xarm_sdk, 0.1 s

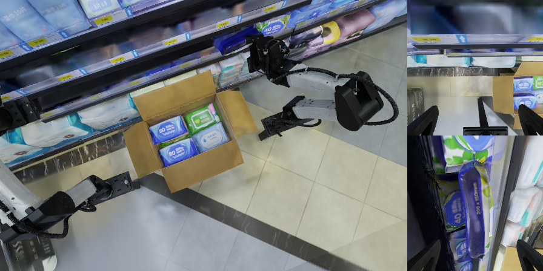R 317 -339 395, 81 1 -58, -58 -1 -81, 93. L 270 445 602, 45 -2 -89, -1 -100 2, 94. Camera -93 17 1251, 16 -6 -98, -36 -93 0
right.set_servo_cartesian([317.4, -339.0, 394.5, -125.6, -0.3, -88.9])
right.set_gripper_position(841)
left.set_servo_cartesian([270.0, 444.7, 601.7, 178.9, -26.5, 0.0])
left.set_gripper_position(850)

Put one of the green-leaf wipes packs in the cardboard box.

right.set_servo_cartesian([333.4, -337.5, 391.7, -131.4, 0.1, -87.5])
right.set_gripper_position(848)
left.set_servo_cartesian([270.0, 444.6, 601.8, 178.9, -26.5, 0.0])
